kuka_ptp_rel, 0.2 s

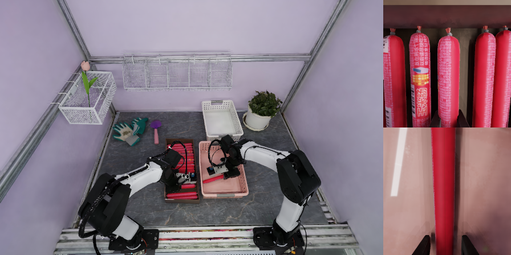R joints 30 106 69 -51 -11 -75, 270 -108 20, -7 19 -98, 97 26 -2, 33. L joints -31 88 46 -38 15 55, 213 120 24, 2 -32 -95, -100 -5 0, 16. Camera -113 67 870, 64 -1 -77, -2 -100 0

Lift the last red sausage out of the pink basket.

R: PTP_REL {A1 -0.02, A2 -0.05, A3 -0.09, A4 0.01, A5 -0.01, A6 -0.01}
R: GRIP(34.0)
L: PTP_REL {A1 0.39, A2 0.77, A3 0.74, A4 -0.14, A5 0.07, A6 0.43}
L: GRIP(10.4)
